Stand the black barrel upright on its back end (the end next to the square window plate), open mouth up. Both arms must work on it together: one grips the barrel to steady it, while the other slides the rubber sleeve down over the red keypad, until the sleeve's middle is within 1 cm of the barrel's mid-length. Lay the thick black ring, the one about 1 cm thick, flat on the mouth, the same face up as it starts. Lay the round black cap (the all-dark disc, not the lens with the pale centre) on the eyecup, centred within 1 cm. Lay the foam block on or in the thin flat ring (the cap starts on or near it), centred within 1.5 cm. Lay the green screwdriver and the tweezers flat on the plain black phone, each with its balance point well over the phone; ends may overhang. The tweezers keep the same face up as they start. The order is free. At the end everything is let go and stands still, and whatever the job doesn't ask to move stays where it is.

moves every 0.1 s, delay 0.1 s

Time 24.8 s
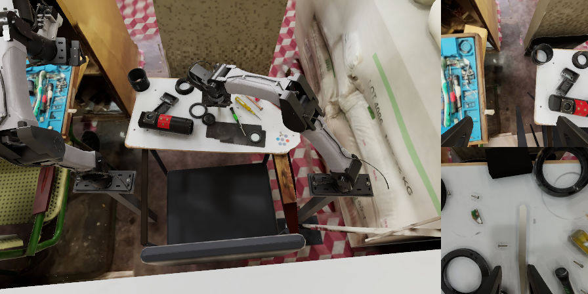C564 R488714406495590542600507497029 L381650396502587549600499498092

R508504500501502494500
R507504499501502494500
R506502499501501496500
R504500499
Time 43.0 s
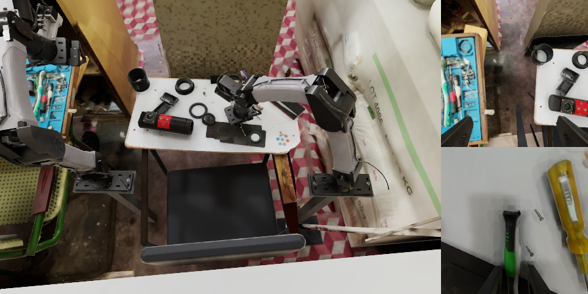C564 R508720388490597520592502539028 L381650396502587549600499498092

R500499500500500500494
R500499500500500500494
R500499500500500500494
R500499500500500500494
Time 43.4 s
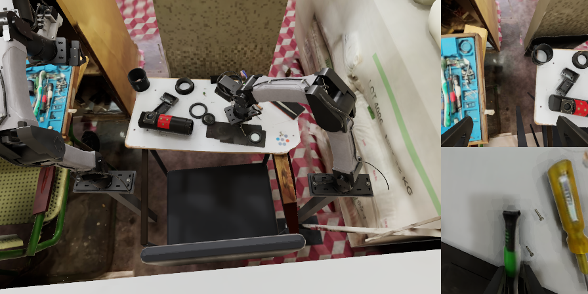C564 R508720388490597520592502539019 L381650396502587549600499498092

R500499500500500500494
R500499500500500500494
R500499499500500500495
R500499500500500500495
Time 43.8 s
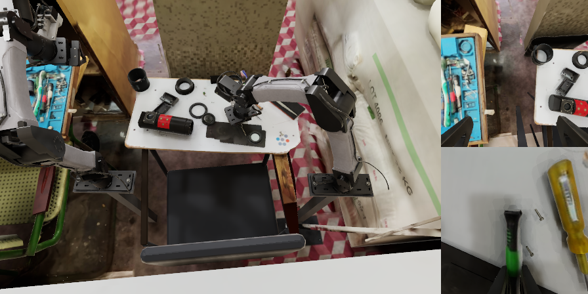C564 R508720388490597520592502539015 L381650396502587549600499498092

R500499500500500500507
hold
hold
hold
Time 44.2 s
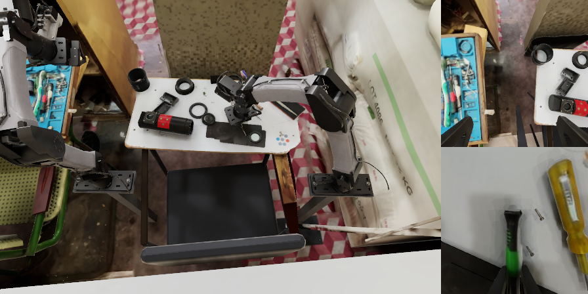C564 R508720388490597520592502539015 L381650396502587549600499498092

R500486500
R500472500
R507455505500496501500
R516441510501493502500
R530449515501491502500
R540460522501491502500
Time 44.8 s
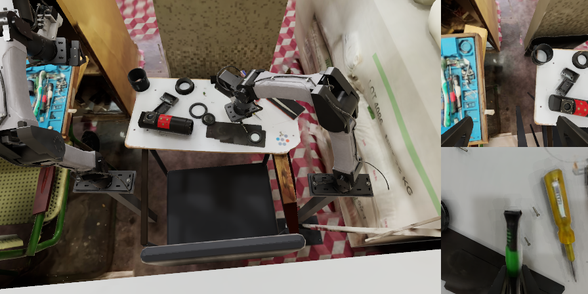C564 R509713388489598519590502544015 L381650396502587549600499498092

R545475525501490501500
R538489514499491499500
R535493512499490499500
R534491513500489501500
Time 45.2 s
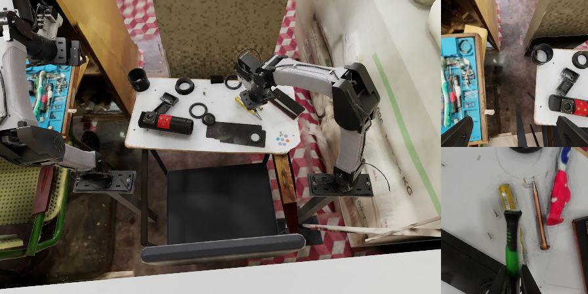C564 R521707395487597519587502549015 L381650396502587549600499498092

R540488518501489502500
R532486517502492502500
R530486517503491503500
R531488517502490503500
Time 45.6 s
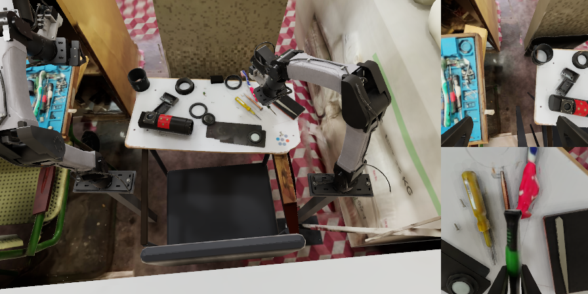C564 R533707400488598516583501555015 L381650396502587549600499498092

R537489519502489503500
R530487519503492503500
R528488516503490503500
R525488514503490504500
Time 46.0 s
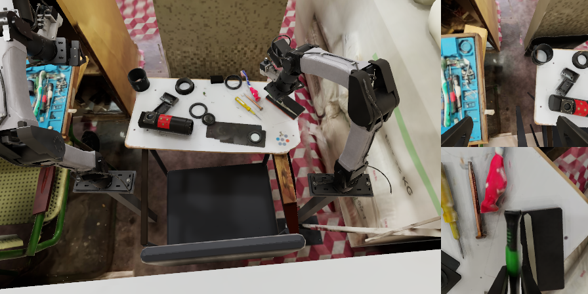C564 R544707405487598514578502562015 L381650396502587549600499498092

R526489514503490504500
R526489514503492503500
R519488511503492503500
R511493507503494503500
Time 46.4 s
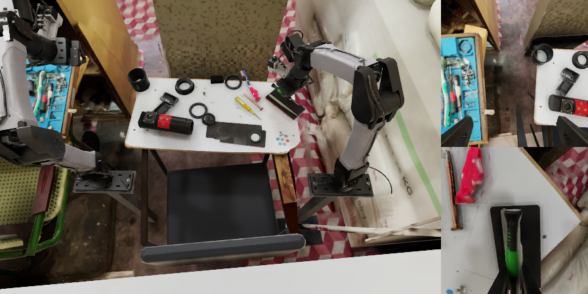C564 R552708409485598513575502567015 L381650396502587549600499498092

R507496504503496503500
R504499503502497503500
R503500504503498503500
R502500507504499504500
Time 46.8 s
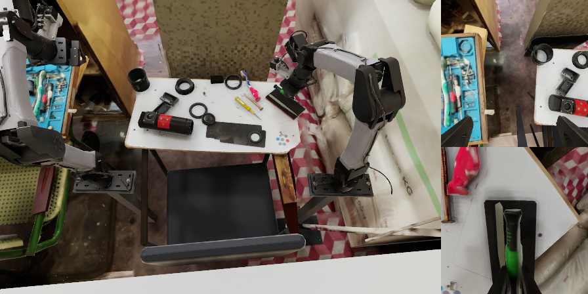C564 R554709409485598511571503570015 L381650396502587549600499498092

R503502506503500504500
R503502507503500504500
R502500507503500503500
R501498507503500503500
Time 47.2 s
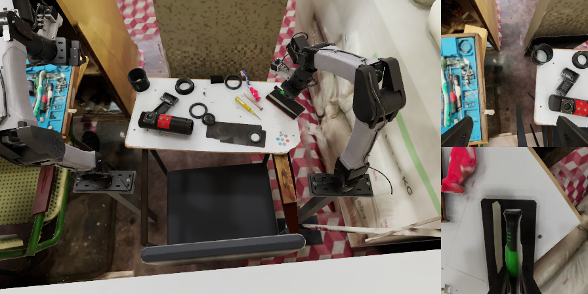C564 R555711409484598512570503571015 L381650396502587549600499498092

R500497505502501503500
R500497505502501503500
R501497504502501503500
R501497504502501503500
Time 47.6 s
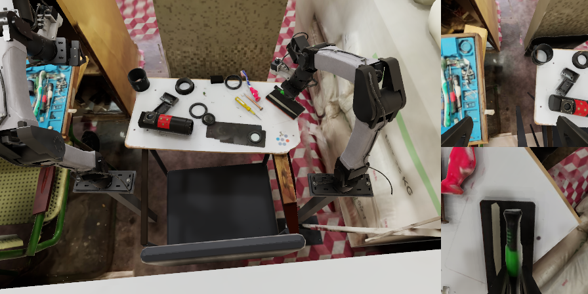C564 R555711410484598512570503571015 L381650396502587549600499498092

R501497504
R500496503
R499496502
R499496501
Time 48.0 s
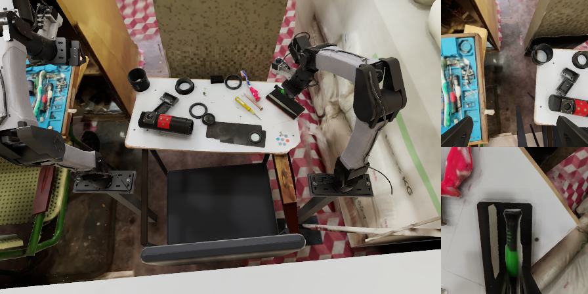C564 R555711410482597513571503571015 L381650396502587549600499498092

R500497500
R500496500
R500497500
R500497501
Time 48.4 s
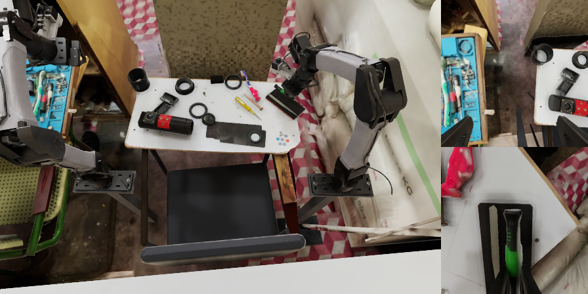C564 R555711411481597514570503571015 L381650396502587549600499498092

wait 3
R501505500
R501510501
R501513501
R501513501
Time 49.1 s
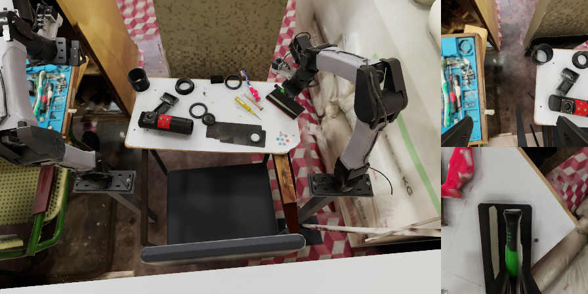C564 R555711411481597514570503571015 L381650396502587549600499498092

R501514502
R500515501
R500517501
R500518500
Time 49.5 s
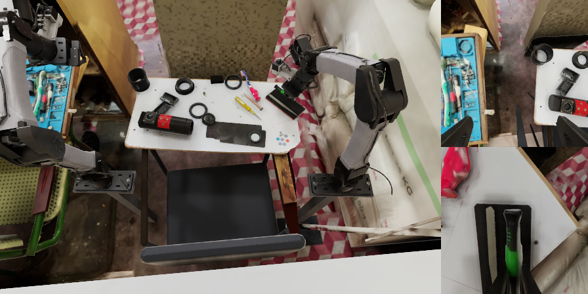C564 R556713411481597516570502571015 L381650396502587549600499498092

R500516500
R500515499
R500514499497500498500
R501514498497500498500
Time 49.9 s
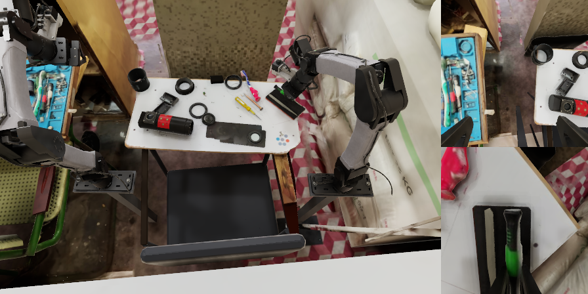C564 R555713411480597517570502571015 L381650396502587549600499498092

R501514498497500498500
R501514498497500498500
R501513498497500498500
R501510498497500499500
R501505498
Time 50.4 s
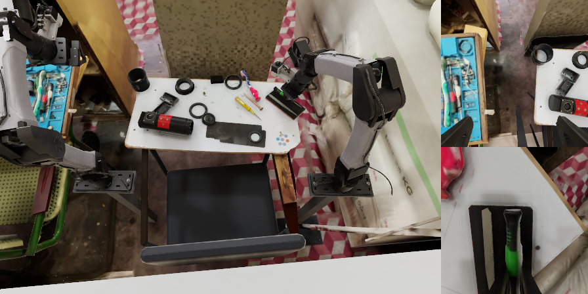C564 R555717411481597514570503571015 L381650396502587549600499498092

hold
hold
hold
hold
R500499500500500500514 L511507500499499500480
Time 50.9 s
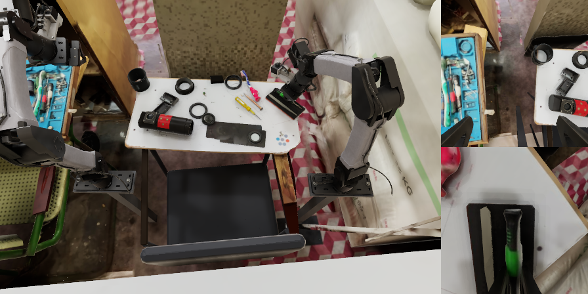C564 R556717411481597514570503571015 L381650396502587549600499498092

R500500500500500500513 L523513499498499500480
R500500500500500500508 L534520498497498500488
L535518498498495500500
L532516499499493501500
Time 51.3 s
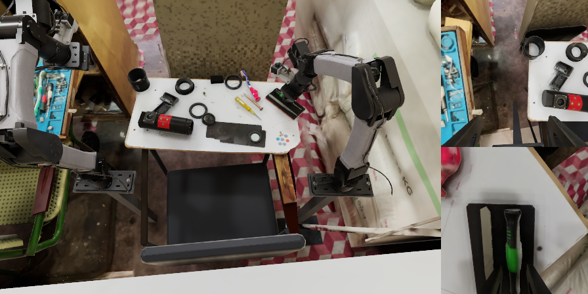C564 R556717411481597514570503571027 L392657395505590542600498493072

L519510501501492501500
R500496500 L519511501501491501500
R500492500 L523513501501491501500
R500489500 L532517500500493501500
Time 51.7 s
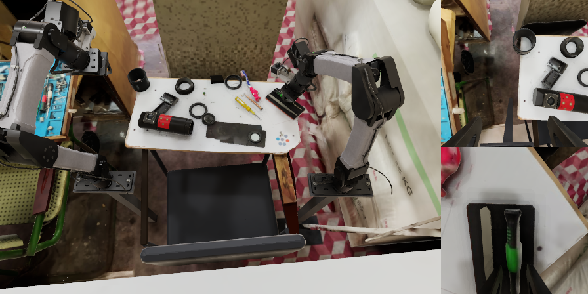C564 R556717411481597514570503571027 L402662394504592539600498495072

R500489500 L523513500500492501500
R500482501 L521514502500491501500
R499476501 L524517504499491501500
R499470501 L532524503497493501500
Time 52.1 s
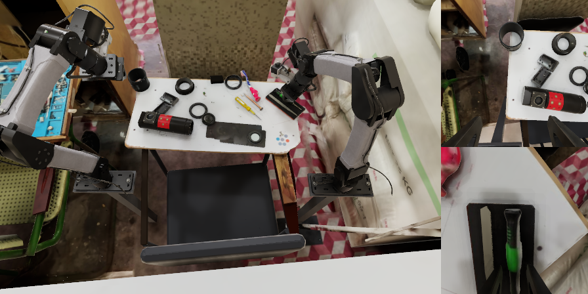C564 R556716411482597514570503571027 L412666392503593538600497497072

R499472501 L523520504498493502500
R500471498503501502500 L523519504499492502500
R499469495505502503500 L525519503499492502500
R499466494507503505500 L533523502498493501500
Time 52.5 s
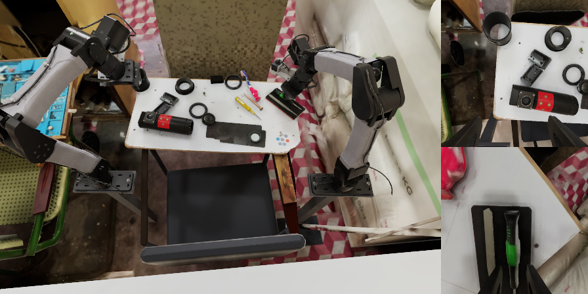C564 R555713412481597514570503571027 L421672392503594534600498499072

R499472492505503504500 L524520502498493502500
R499479490504504505500 L524520503498493502500
R498483489504505506500 L526520502499493502500
R497482489506505507500 L533523502498494502500
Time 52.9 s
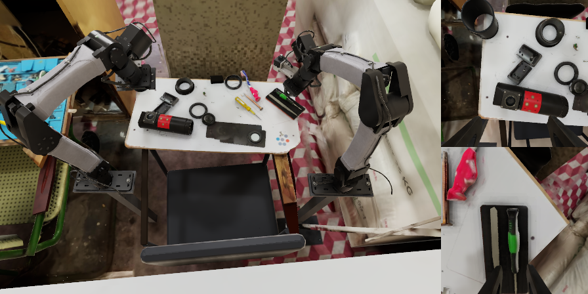C564 R556708410479596519571502570027 L431678391502595530600498502072

R495479496507504507500 L525517502499494501500
R492477500509505508500 L525516504499494501500
R492478500510505508500 L529515504500494501500
R493479496510505509500 L537518503499495501500
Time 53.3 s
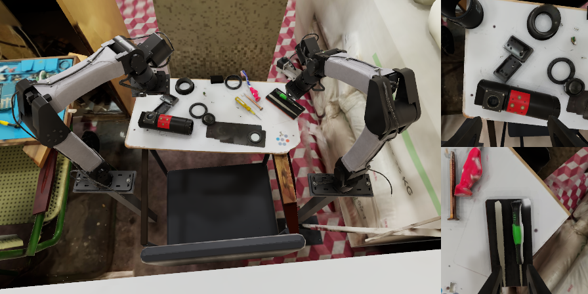C564 R557706407477594523574502567027 L440685390500597525600499504072

R493480499509504508500 L530513504500495500500
R491478500509504508500 L529512504501495500500
R490479500510504509500 L531512504500495499500
R491478497510505509500 L539516502499495500500
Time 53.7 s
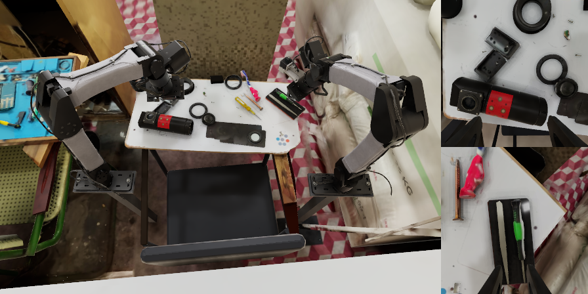C564 R557704405474592530577501564027 L451692389499597522600499507072

R491479499509504508500 L531514502499496500500
R490477501510504509500 L530515500498496500500
R491478501510504509500 L532515500498495500500
R491478498510505509500 L539519499497496500500
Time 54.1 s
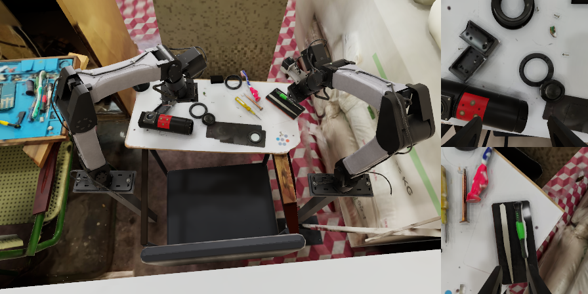C564 R556702403471589536579501562027 L462697390499598521600499509072

R491478500510504509500 L530517496496497500500
R491477500510504509500 L527520495496496500500
R492478501510504509500 L525520497496496500500
R492478500510504508500 L528521497496496500500
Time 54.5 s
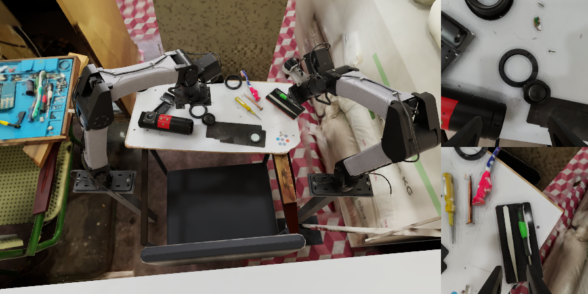C564 R556700402468586541580501560027 L470702389499598518599499511072

R492478501510504508500 L525522496496497501500
R492480502509503507500 L517515495497497501500
R494481503509504506500 L512513496497498500500
R494481503508503506500 L507513497498498500500
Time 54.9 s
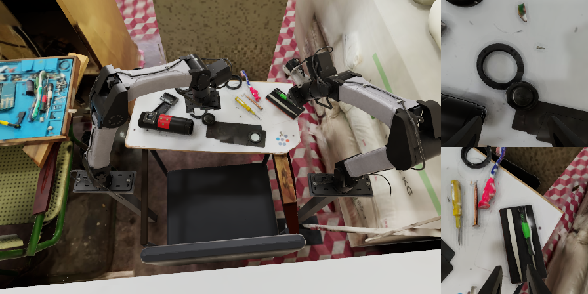C564 R555698400466582545581502558027 L478709389499599515599499513072

R495481503508503506500 L506514497498498501500
R495481504508503506500 L505516497498498501500
R495482503508503505500 L503517496497499502500
R495482503508503505500 L503516495497499502500
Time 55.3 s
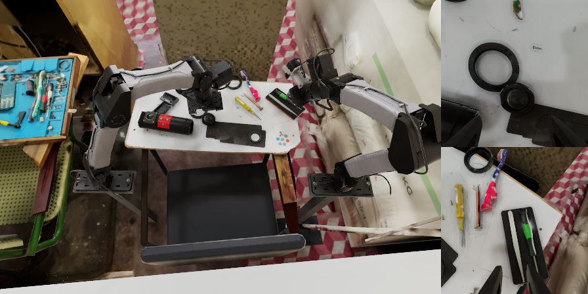C564 R554697400464581547582503557027 L479711389500599515599498514072

R495482503508503505500 L502517495497499503500
R496482504508503505500 L501517494497499503500
R496483504507503504500 L500514494497499503500
R496484505507503504500 L500510494497499502500
